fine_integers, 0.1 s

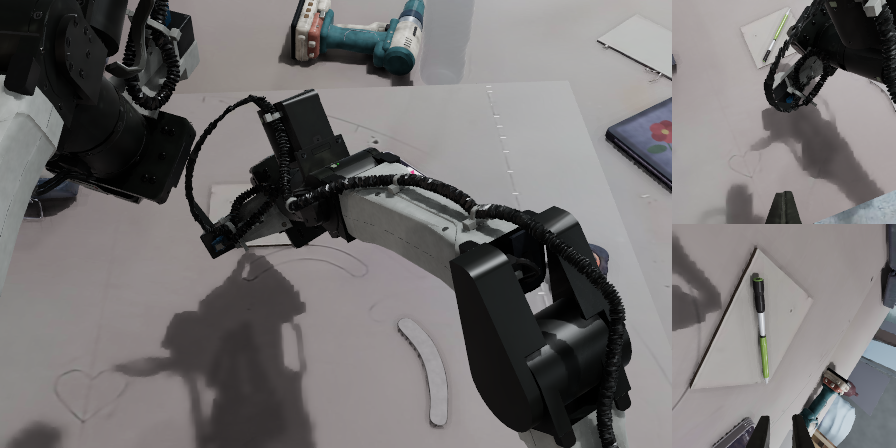R 497 141 97, 60 39 -70, 48 53 70, 14. L 306 207 314, 45 -9 -89, -26 -97 -4, 0. Camera -146 12 792, 66 6 -75, 9 -100 0
49672,14143,9667,10141,23451,8901,1367,30624,20676,31410,29995,-4072,7361,0

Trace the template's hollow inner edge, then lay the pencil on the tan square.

48682,13811,9340,10191,23759,8713,1280,31168,20401,30919,30019,-4063,7264,0
